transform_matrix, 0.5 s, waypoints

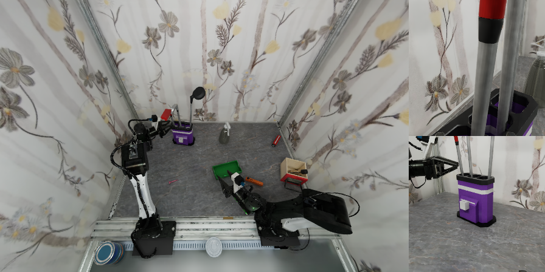R 204 -39 191, 83 55 3, 56 -83 0, 54. L 550 277 200, 51 -86 4, -86 -51 -5, 41. Camera -112 73 897, 63 -2 -78, -1 -100 1
right matrix: -0.024 0.555 0.831 0.204 -0.020 -0.832 0.555 -0.039 0.999 -0.004 0.032 0.191; gripper: 0.054
left matrix: -0.065 -0.860 0.507 0.550 0.012 -0.509 -0.861 0.277 0.998 -0.050 0.043 0.200; gripper: 0.041

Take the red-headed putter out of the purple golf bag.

right matrix: -0.024 0.554 0.832 0.205 -0.020 -0.832 0.554 -0.039 1.000 -0.003 0.031 0.191
left matrix: -0.120 -0.850 0.513 0.557 -0.003 -0.516 -0.856 0.262 0.993 -0.104 0.059 0.218; gripper: 0.040
